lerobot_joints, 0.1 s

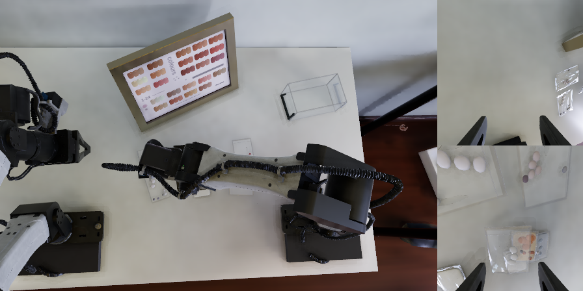R joints 72 107 65 -42 12 -22, 138 8 28, 23 3 -97, 97 7 23, 55. L joints 3 61 36 -59 19 1, 169 264 85, 12 -31 -94, -1 -95 31, 57. Camera 2 1 867, 21 -8 -97, -4 -100 7
{"right_j1.pos": 72.4, "right_j2.pos": 107.2, "right_j3.pos": 65.1, "right_j4.pos": -42.1, "right_j5.pos": 12.0, "right_j6.pos": -22.3, "right_grip.pos": 59, "left_j1.pos": 2.7, "left_j2.pos": 61.0, "left_j3.pos": 36.4, "left_j4.pos": -58.9, "left_j5.pos": 18.7, "left_j6.pos": 1.3, "left_grip.pos": 61}

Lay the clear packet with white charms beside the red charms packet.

{"right_j1.pos": 72.8, "right_j2.pos": 107.9, "right_j3.pos": 63.7, "right_j4.pos": -41.0, "right_j5.pos": 13.4, "right_j6.pos": -22.6, "right_grip.pos": 58, "left_j1.pos": 2.8, "left_j2.pos": 61.0, "left_j3.pos": 36.4, "left_j4.pos": -58.9, "left_j5.pos": 18.7, "left_j6.pos": 1.3, "left_grip.pos": 61}
